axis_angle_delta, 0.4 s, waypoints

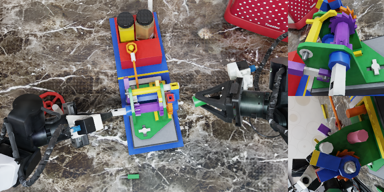R 263 -132 145, 23 91 -35, -30 -27 -91, 25. L 237 92 109, 35 -89 -29, -89 -22 -41, 0. Camera 1 -2 853, 36 1 -93, 0 -100 -1

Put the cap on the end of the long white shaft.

right position: 2.0 -0.7 -2.9; rotation: 0.61 0.61 -0.51 15.1; gripper: 0.0
left position: 0.0 0.0 0.0
